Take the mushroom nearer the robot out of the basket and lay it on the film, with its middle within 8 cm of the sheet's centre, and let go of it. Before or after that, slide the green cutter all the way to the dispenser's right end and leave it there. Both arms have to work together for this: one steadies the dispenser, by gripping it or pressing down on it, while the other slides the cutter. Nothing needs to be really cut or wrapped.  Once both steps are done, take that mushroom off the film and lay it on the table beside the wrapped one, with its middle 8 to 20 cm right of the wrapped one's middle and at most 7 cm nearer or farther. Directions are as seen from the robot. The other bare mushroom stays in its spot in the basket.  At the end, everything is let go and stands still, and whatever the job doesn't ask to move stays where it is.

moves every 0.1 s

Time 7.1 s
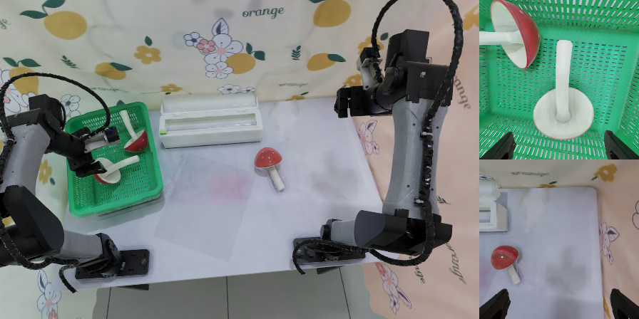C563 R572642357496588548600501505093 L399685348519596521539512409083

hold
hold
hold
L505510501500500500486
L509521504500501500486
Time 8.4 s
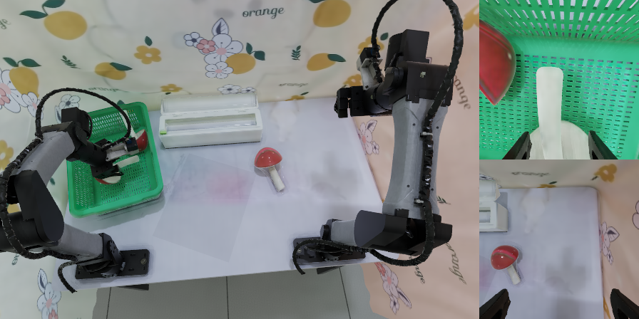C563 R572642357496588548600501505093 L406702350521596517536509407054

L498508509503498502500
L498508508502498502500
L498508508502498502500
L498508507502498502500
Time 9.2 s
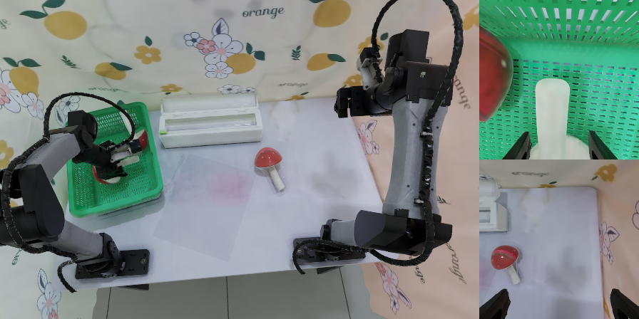C563 R572642357496588548600501505093 L407707351521596519536510407054

L496500505502498502500
L496500504501498502500
L496500503501498502500
L496500503
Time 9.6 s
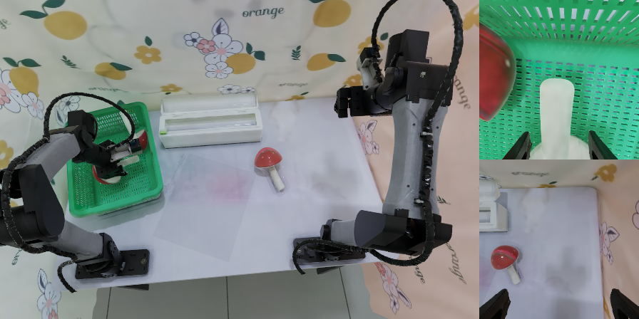C563 R572642357496588548600501505093 L407707352520596519537511408054

L497500502
L498500501
hold
hold
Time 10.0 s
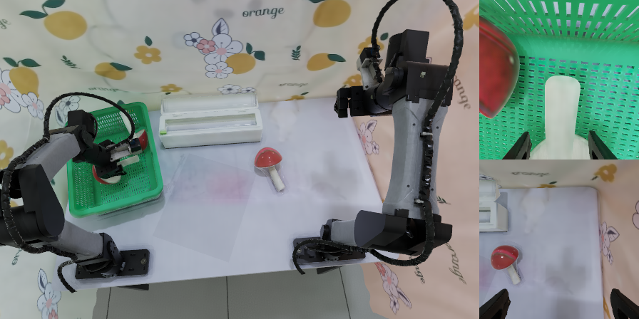C563 R572642357496588548600501505093 L406707352519596520538512408054

hold
hold
L500500500500500500460
L500500500500500500460
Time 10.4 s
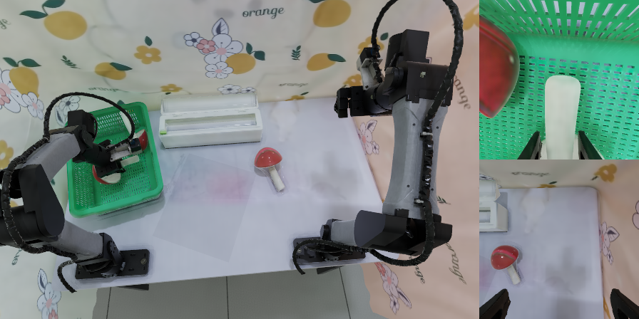C563 R572642357496588548600501505093 L406707352519596520538512408036

L500500500500500500465
L500500500500500500482
L500500500500500500483
L500500500500500500483
L500490500
L500479500
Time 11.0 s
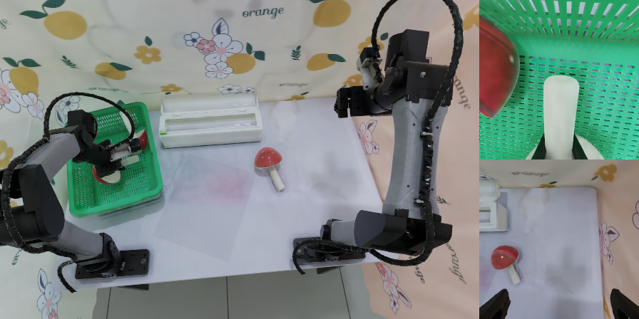C563 R572642357496588548600501505093 L406706352519596519538511408019

L500467500
L500456502
L502450500
L504450495
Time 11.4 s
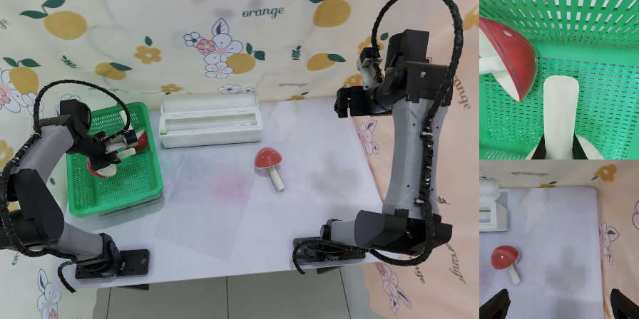C563 R572642357496588548600501505093 L406696354519596521538512408018

L509452490
L512453488499500500484
L515453486499500500484
L515453486499499500484
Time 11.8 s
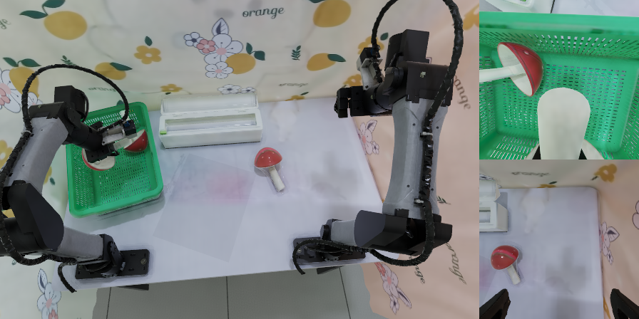C563 R572642357496588548600501505093 L410683353519596521536513408017

L510466487
L504479489
L500489491
L499491494
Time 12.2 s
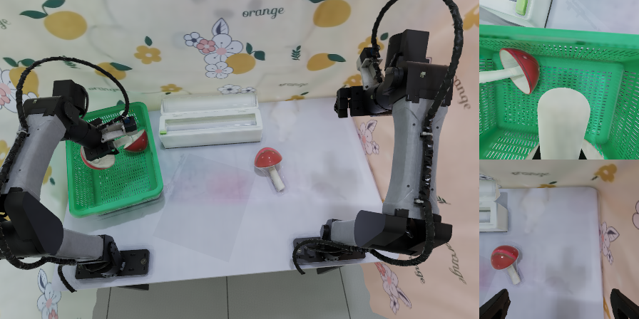C563 R572642357496588548600501505093 L412679351519596519537511408017

L500490497
L500490498
L500490499
L500492500
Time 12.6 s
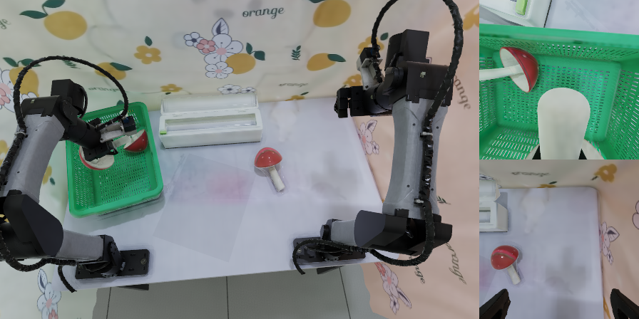C563 R572642357496588548600501505093 L412677350518596519538511408017

L500496500
hold
hold
hold
L509501498500494500490
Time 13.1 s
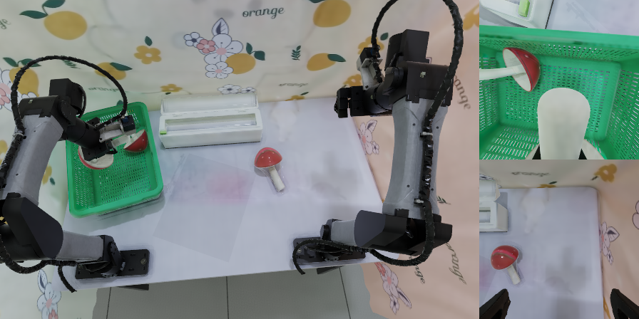C563 R572642357496588548600501505093 L412676350518596520538512408017

L517501494500488500490
L524501491500483500490
L524503490500479499490
L521504492500477500490
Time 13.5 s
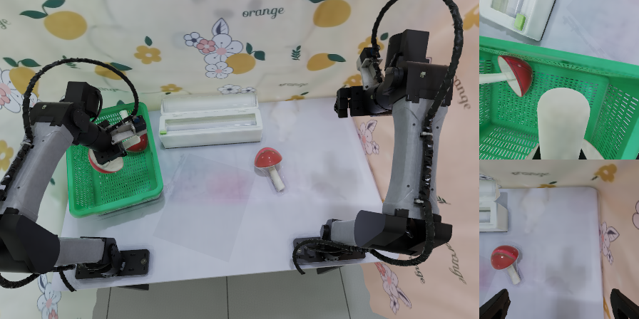C563 R572642357496588548600501505093 L420675348516596522546513412017

L520506494500476500490
L519506495500476500490
L518505496500475500490
L517505496500475500490
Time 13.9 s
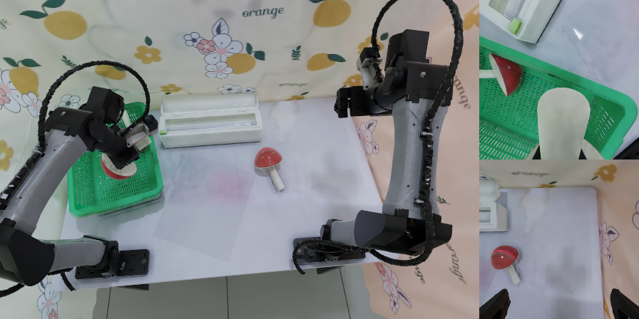C563 R572642357496588548600501505093 L428675344511596524562512422017

L517505496501475500490
L518506496501475500490
L518507496501475500490
L518509496502475500490
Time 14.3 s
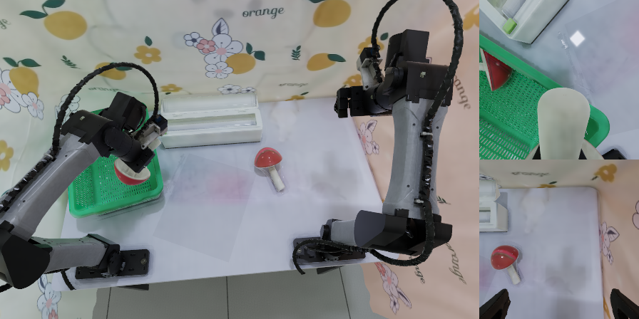C563 R572642357496588548600501505093 L436675342507597525575512435017

L518511496501474501490
L519514496501473501490
L519516497500472502490
L520518497500470502490
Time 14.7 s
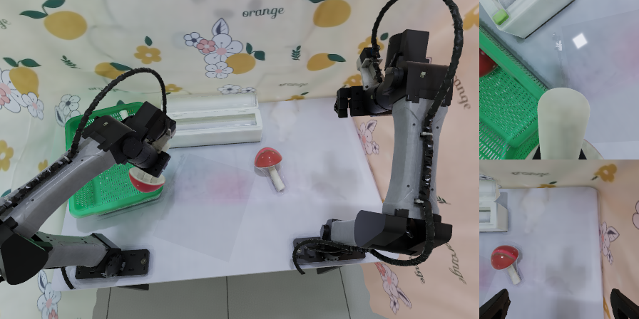C563 R572642357496588548600501505093 L445678338500597526588512454017

L522518497501469502490
L523518497502468501490
L523517497503468501490
L522519497503467501490
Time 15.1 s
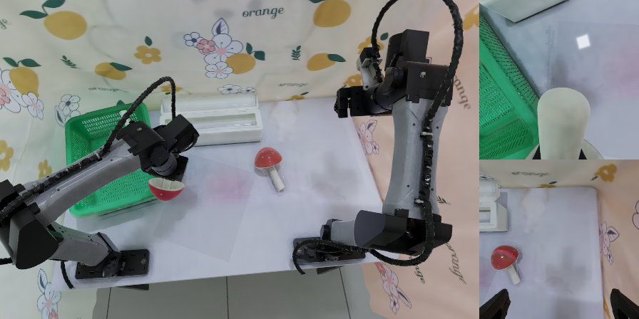C563 R572642357496588548600501505093 L453682335494597525596512475017

L522521497503467502490
L521524496502467502490
L520526495502468503490
L519526494502468503490
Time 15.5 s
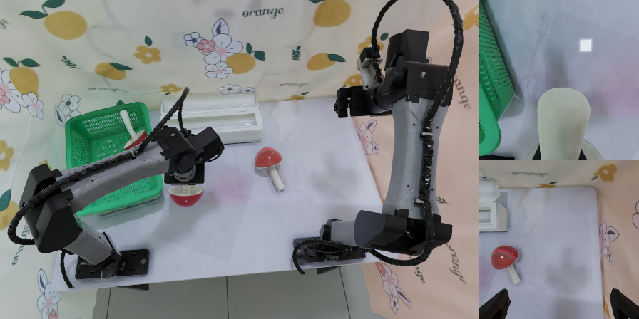C563 R572642357496588548600501505093 L463690332486597521599513506017

L520526494503468503490
L519526494503469503490
L516526495502471503490
L508521497502477504490
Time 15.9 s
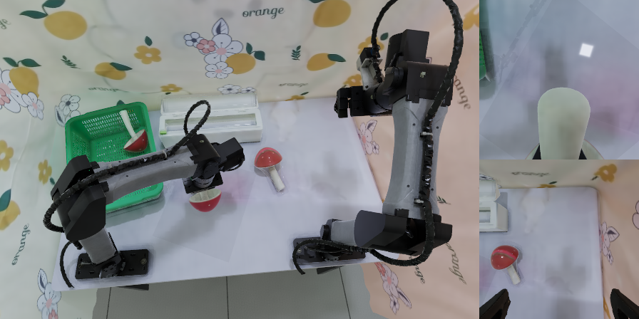C563 R572642357496588548600501505093 L471697330481596518594512533017

L502520498501483504490
L499519498501489504490
L499520498500492504490
L499519498500495504490
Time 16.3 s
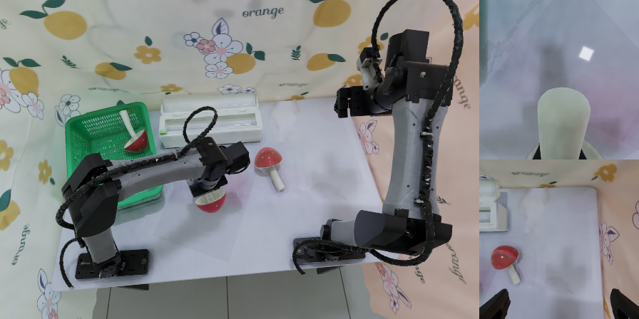C563 R572642357496588548600501505093 L473700330479596517589511544017

L497519498500497504490
L495519498499499504490
L493521498499499505490
L492522498499500506490
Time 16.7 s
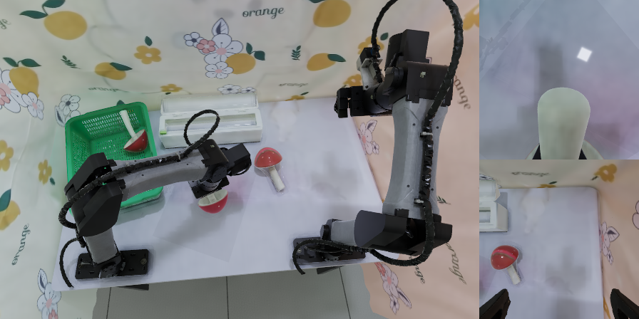C563 R572642357496588548600501505093 L474702330480596518589510545017

L492523498498500506490
L492521498498500506490
L492517498499500505490
L491515497499500505490
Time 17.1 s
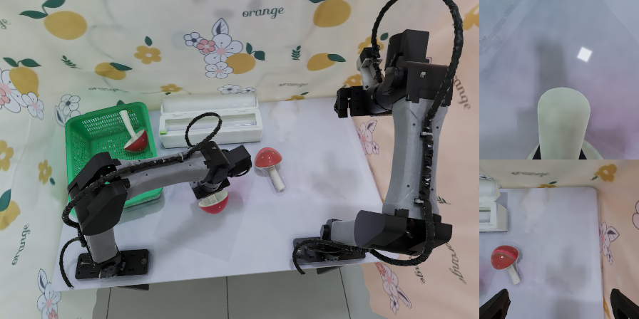C563 R572642357496588548600501505093 L475704330480596518588510546017

L491513497498500506490
L491512497498500506490
L491511497498500505490
L492510498499500505490
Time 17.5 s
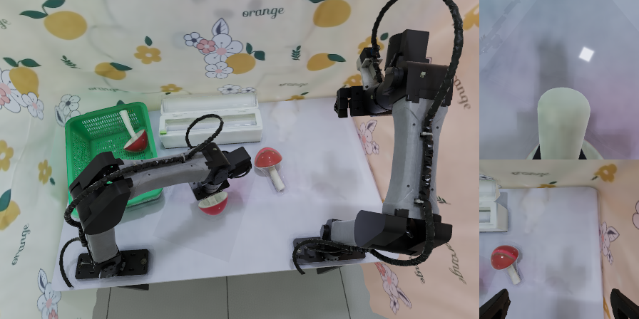C563 R572642357496588548600501505093 L474706330478596517588512546017

L493507498499500504490
L496504500
L497501500
L498500501
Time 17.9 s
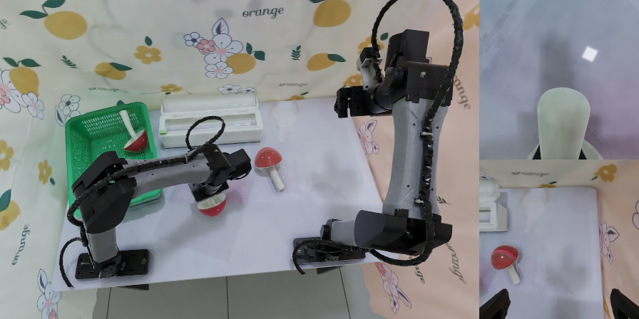C563 R572642357496588548600501505093 L473708329476596516588514545017

L498499501
L498499501
hold
hold
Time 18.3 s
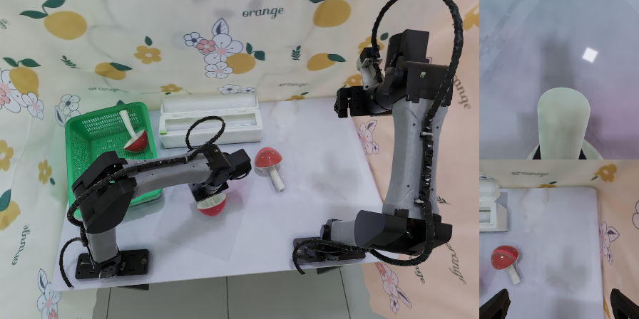C563 R572642357496588548600501505093 L472707329476596516588514545017

hold
hold
hold
hold
hold
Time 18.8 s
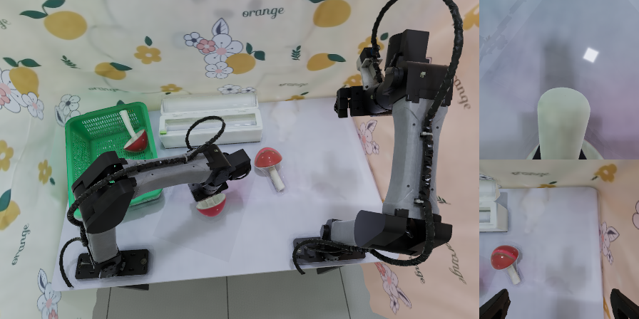C563 R572642357496588548600501505093 L472707329475596516588515545017

L501500500500500500536
L501500500500500500536
L501500500500500500528
hold
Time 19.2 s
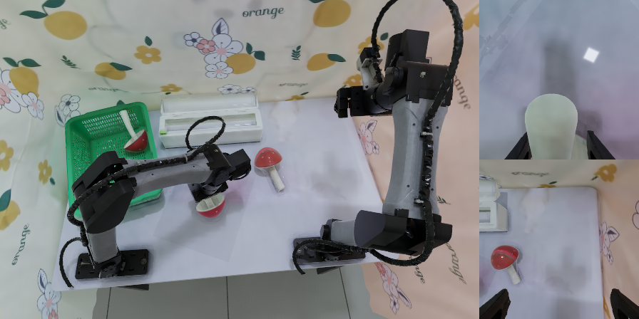C563 R572642357496588548600501505093 L472707329475596516588515545052

hold
hold
hold
R493506505502494502500 L501486500
R486512511504488504500 L501472501
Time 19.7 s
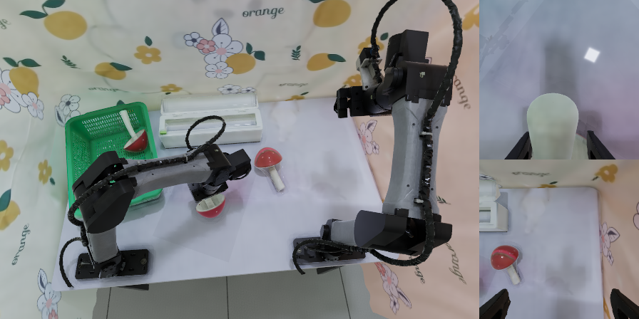C563 R571643358495588548600502507093 L472706329475595516588516545052

R479517516506482506490 L501458502
R474515519509478507490 L499451501501501499500
R479505516510483506495 L496462499
R479503516511482506494 L492460502502504499500
